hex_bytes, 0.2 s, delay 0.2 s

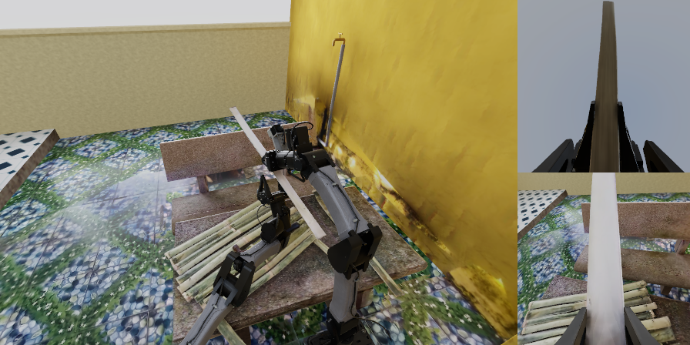R 34 475 737, -51 45 73, 85 12 52, 33. L 45 527 701, -23 -79 56, -84 -13 -52, 69. Camera 901, 0 59 81, 100 0 0

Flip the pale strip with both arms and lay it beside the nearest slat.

7C580A88F8027C77FFFFF8028007FC8008008003FC
